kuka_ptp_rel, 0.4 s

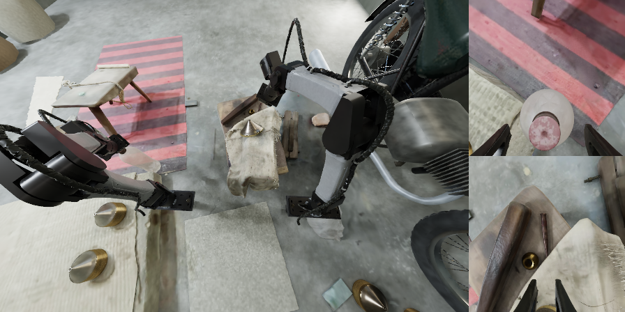R joints 26 120 103 -46 8 48, 471 -106 394, 46 7 -88, -34 -91 -25, 20. L joints 53 89 43 -9 1 1, 223 605 327, 36 46 -81, 78 -62 -1, 76. Camera -39 5 884, 40 4 -92, 5 -100 -3

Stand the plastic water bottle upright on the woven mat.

R: GRIP(21.2)
L: PTP_REL {A1 0.03, A2 1.79, A3 -0.65, A4 2.49, A5 0.02, A6 0.03}
L: GRIP(74.7)
